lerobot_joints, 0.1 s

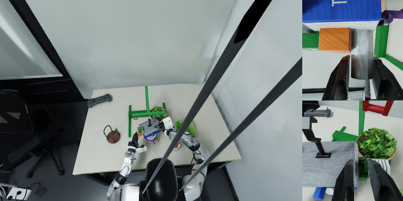R joints -69 -46 25 -12 106 53 -51, 370 -38 235, 81 40 -43, 42 -91 -4, 18. L joints -10 36 -15 -33 58 19 -23, 341 122 159, 97 -24 -8, -9 -3 -100, 25. Camera -59 41 1023, 62 -3 -78, -6 -100 -1
{"right_j1.pos": -68.7, "right_j2.pos": -46.4, "right_j3.pos": 25.3, "right_j4.pos": -12.3, "right_j5.pos": 105.7, "right_j6.pos": 52.9, "right_j7.pos": -51.2, "right_grip.pos": 22, "left_j1.pos": -10.4, "left_j2.pos": 36.4, "left_j3.pos": -15.3, "left_j4.pos": -32.6, "left_j5.pos": 58.1, "left_j6.pos": 19.2, "left_j7.pos": -22.6, "left_grip.pos": 30}

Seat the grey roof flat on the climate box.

{"right_j1.pos": -67.7, "right_j2.pos": -44.8, "right_j3.pos": 22.0, "right_j4.pos": -12.6, "right_j5.pos": 105.4, "right_j6.pos": 55.4, "right_j7.pos": -52.1, "right_grip.pos": 23, "left_j1.pos": -10.4, "left_j2.pos": 36.3, "left_j3.pos": -15.3, "left_j4.pos": -32.6, "left_j5.pos": 58.1, "left_j6.pos": 19.2, "left_j7.pos": -22.7, "left_grip.pos": 0}
